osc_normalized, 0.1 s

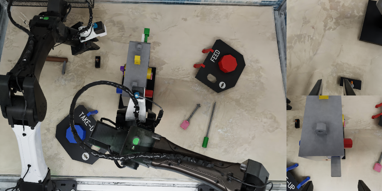R 228 5 222, 69 -6 -72, -8 -100 1, 61. L 512 172 95, 19 -60 -77, -97 -21 -8, 25. Camera 33 -11 1002, 30 0 -95, 3 -100 1

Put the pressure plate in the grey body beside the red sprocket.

[0.000, 0.000, 0.000, 0.000, 0.000, 0.000, -0.32, -0.021, 0.029, -0.008, 0.041, 0.019, -0.029, 0.45]
